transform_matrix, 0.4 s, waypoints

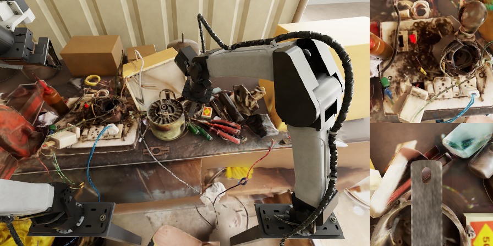R 412 -41 64, 41 3 -91, -26 -95 -14, 21. L 278 353 313, 47 1 -88, 0 -100 -1, 93. Camera -85 -5 552, 62 1 -79, 1 -100 -1
right matrix: 0.876 -0.259 0.408 0.412 -0.296 -0.955 0.027 -0.041 0.382 -0.145 -0.913 0.064; gripper: 0.021
left matrix: 0.880 0.000 0.475 0.278 -0.004 -1.000 0.009 0.353 0.475 -0.009 -0.880 0.313; gripper: 0.093

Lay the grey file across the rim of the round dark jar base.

right matrix: 0.878 -0.259 0.403 0.414 -0.292 -0.956 0.021 -0.040 0.380 -0.136 -0.915 0.053; gripper: 0.000
left matrix: 0.880 0.000 0.475 0.278 -0.004 -1.000 0.008 0.353 0.475 -0.009 -0.880 0.313
